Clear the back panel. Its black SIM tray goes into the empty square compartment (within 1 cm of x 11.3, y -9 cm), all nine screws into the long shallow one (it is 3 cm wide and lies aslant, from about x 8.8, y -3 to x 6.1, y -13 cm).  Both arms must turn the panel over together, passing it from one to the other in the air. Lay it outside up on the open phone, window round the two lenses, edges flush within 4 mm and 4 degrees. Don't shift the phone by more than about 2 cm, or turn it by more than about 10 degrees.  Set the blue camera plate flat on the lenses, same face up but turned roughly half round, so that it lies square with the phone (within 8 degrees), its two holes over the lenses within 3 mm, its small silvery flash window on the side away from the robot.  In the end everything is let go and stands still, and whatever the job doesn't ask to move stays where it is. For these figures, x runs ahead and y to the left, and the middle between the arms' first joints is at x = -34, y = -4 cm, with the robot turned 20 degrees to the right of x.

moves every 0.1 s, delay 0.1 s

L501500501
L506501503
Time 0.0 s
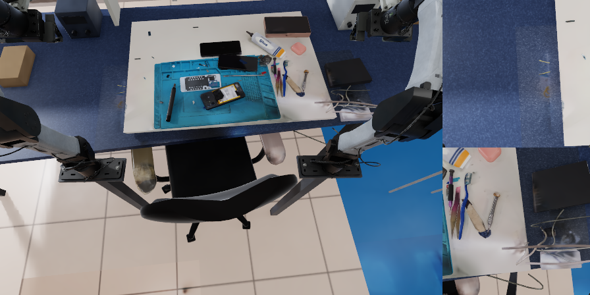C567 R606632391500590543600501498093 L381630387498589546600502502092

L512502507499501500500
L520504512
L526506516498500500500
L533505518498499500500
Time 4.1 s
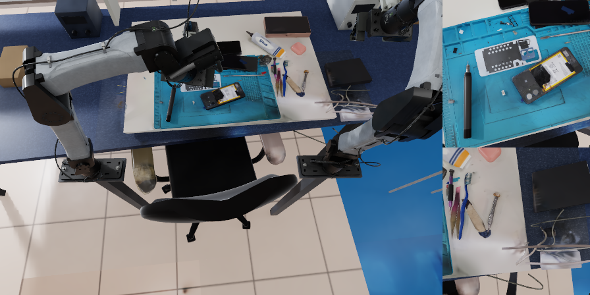C567 R606632391500590543600501498093 L483644371510579561599500484091

L503529518494496501489
L503537519493496503493
L503544520492496505490
L503547520491496505492
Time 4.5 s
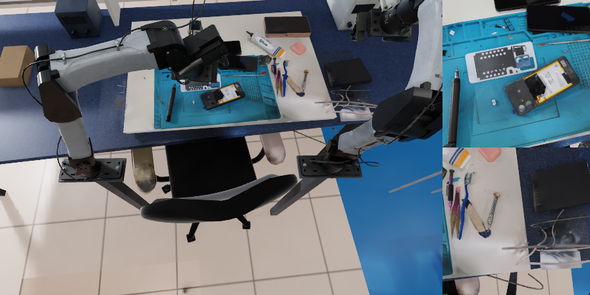C567 R606632391500590543600501498093 L486650377509580560599496489077

L503547520491496504489
L504545520491496503493
L504544520491496503490
L505543520491496503492
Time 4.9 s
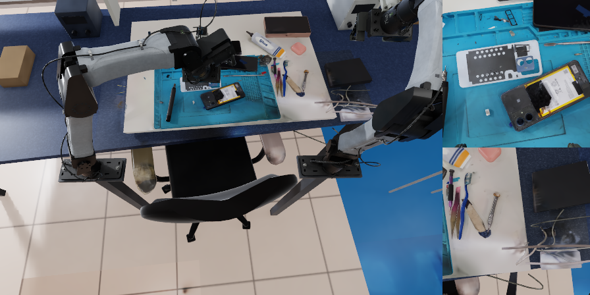C567 R606632391500590543600501498093 L489664386503584555600499495062

L507539521491496501491
L509534522492496499494
L509530522493496498500
L509528520493496499500
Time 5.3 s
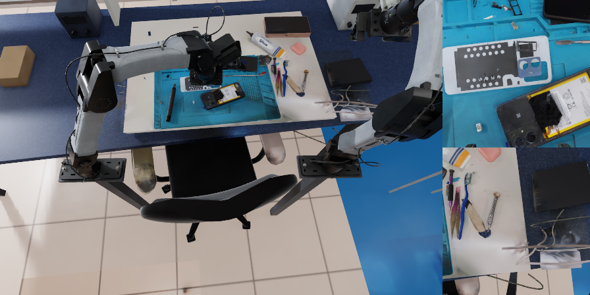C567 R606632391500590543600501498093 L491677393499587549600501500053

L506522515494497499500
L504518512495497499500
L503515510495497499500
L503513510496497499500
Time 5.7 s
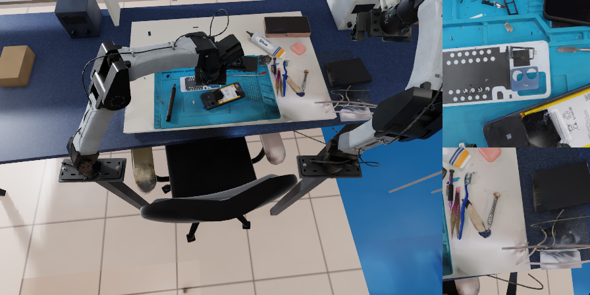C567 R606632391500590543600501498093 L494683397498589546600501502053

L500512507496498499500
L498512506496498500500
L499510506496498500500
L500511507496498499500
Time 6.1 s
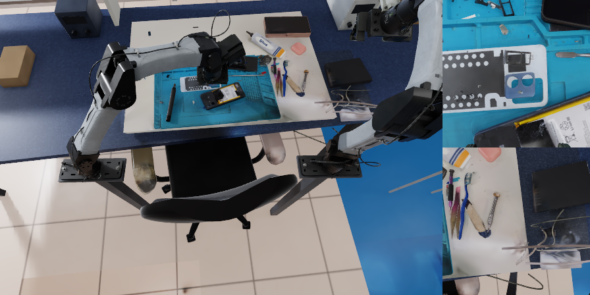C567 R606632391500590543600501498093 L495686399498589545600500504053

L498511506496498500500
L498510505496498500500
L499508505496498500500
L497507504496498500500
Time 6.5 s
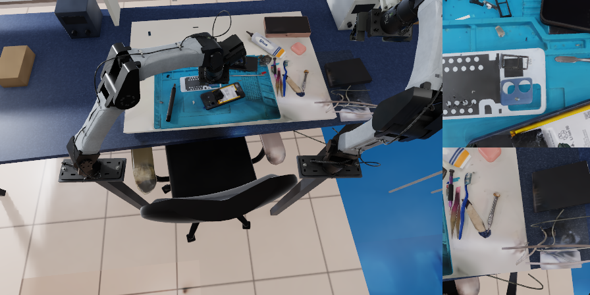C567 R606632391500590543600501498093 L496688400497590544600500505053

L496505503497499500500
L496504502497499500500
L496504502
L496504502
L496504502
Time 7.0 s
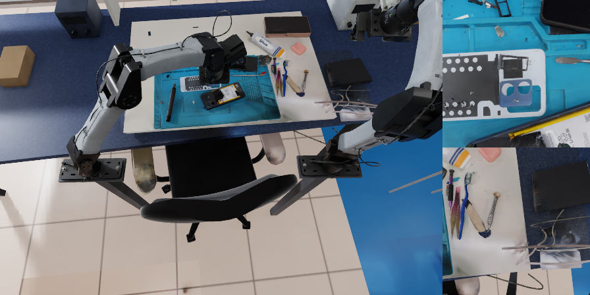C567 R606632391500590543600501498093 L496688401497590543600500505053

L497503501
L498503500
hold
hold
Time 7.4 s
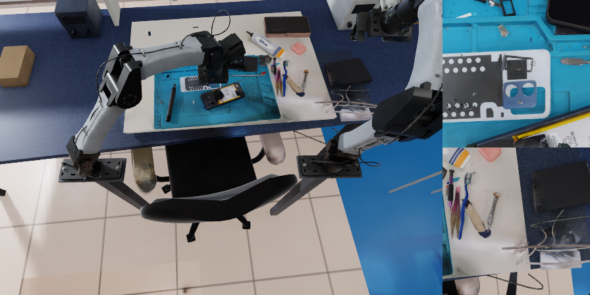C567 R606632391500590543600501498093 L495689401497591542600501506053

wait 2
L500503503
L499505506
L499511515501501500500
L500514522
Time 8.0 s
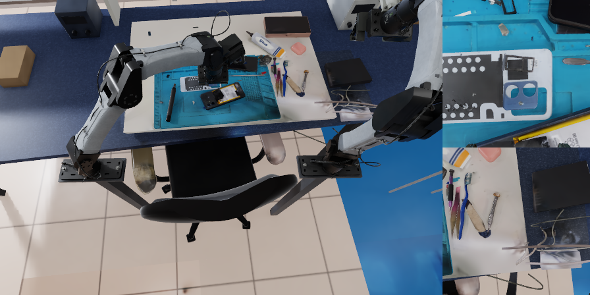C567 R606632391500590543600501498093 L495691402497591541600501507053

L500516521
L500516517
L503516510501503499500
L504516505501503499500
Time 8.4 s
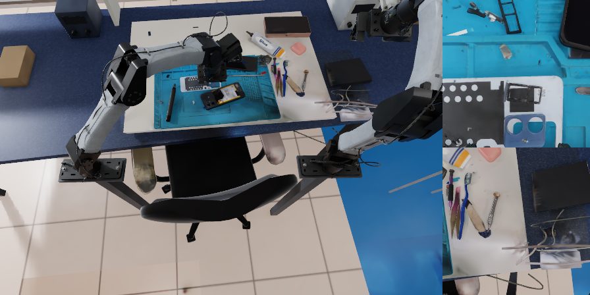C567 R606632391500590543600501498093 L494696409497591542600500508053

L501518500
L495525496498502503500
L494524496498502504500
L494521495498502504500
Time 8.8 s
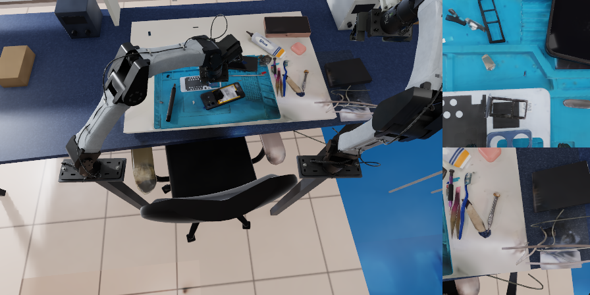C567 R606632391500590543600501498093 L496699410500590544600496507053

L495515496498502503500
L495511496499502503500
L495510496499502503500
L495510496499502503500
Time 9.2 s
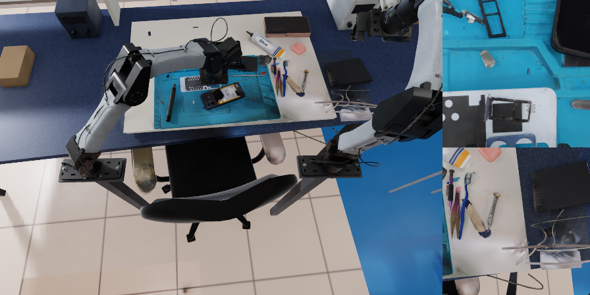C567 R606632391500590543600501498093 L496701410500590543600497507053

L495509497499502503500
L495508497499502503500
L496506497
L497504498
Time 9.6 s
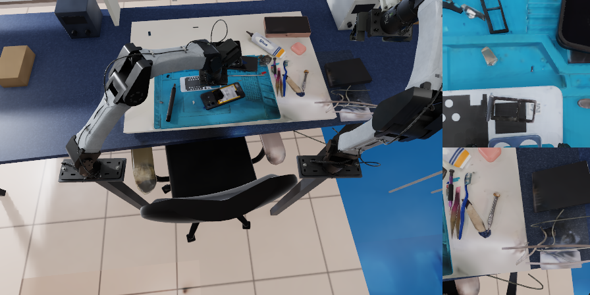C567 R606632391500590543600501498093 L495703410499590543600498506053

L497504498499500501476
L497504498499500501476
L500503497498500500488
L501503496498500499495
